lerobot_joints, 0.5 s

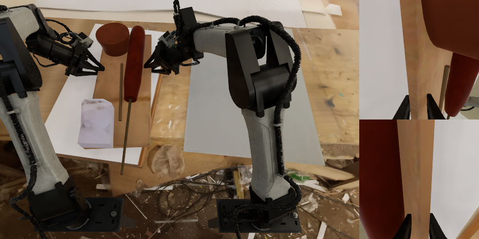R joints 21 133 99 -25 -48 35, 449 81 68, 5 81 -58, 2 -58 -81, 23. L joints 19 141 117 -85 49 24, 432 245 69, 4 -79 -62, 5 -62 79, 21. Camera -37 -11 597, 48 -2 -88, 1 -100 2
{"right_j1.pos": 21.4, "right_j2.pos": 133.1, "right_j3.pos": 99.0, "right_j4.pos": -25.4, "right_j5.pos": -47.5, "right_j6.pos": 35.3, "right_grip.pos": 24, "left_j1.pos": 19.0, "left_j2.pos": 141.3, "left_j3.pos": 117.1, "left_j4.pos": -85.1, "left_j5.pos": 49.0, "left_j6.pos": 24.2, "left_grip.pos": 23}

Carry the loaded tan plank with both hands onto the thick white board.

{"right_j1.pos": 26.1, "right_j2.pos": 136.0, "right_j3.pos": 102.3, "right_j4.pos": -18.6, "right_j5.pos": -48.0, "right_j6.pos": 38.3, "right_grip.pos": 0, "left_j1.pos": 20.5, "left_j2.pos": 143.5, "left_j3.pos": 121.1, "left_j4.pos": -92.1, "left_j5.pos": 53.4, "left_j6.pos": 29.8, "left_grip.pos": 0}
